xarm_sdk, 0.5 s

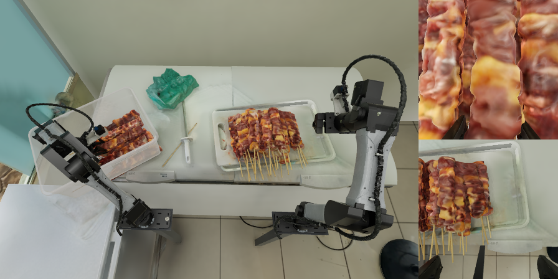R 272 -350 306, 47 -1 -88, 2 -100 2, 93. L 290 527 67, 31 -51 -81, -85 -53 1, 49. Camera -151 34 973, 47 3 -88, 3 -100 -2
right.set_servo_cartesian([272.2, -350.4, 305.6, 178.6, -27.9, 2.0])
right.set_gripper_position(850)
left.set_servo_cartesian([289.8, 527.3, 66.6, 179.4, -36.2, -57.9])
left.set_gripper_position(451)

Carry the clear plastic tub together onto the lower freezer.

right.set_servo_cartesian([284.2, -283.3, 303.7, 189.3, -27.0, -3.3])
right.set_gripper_position(549)
left.set_servo_cartesian([290.6, 527.8, 90.0, 179.3, -36.3, -57.8])
left.set_gripper_position(550)
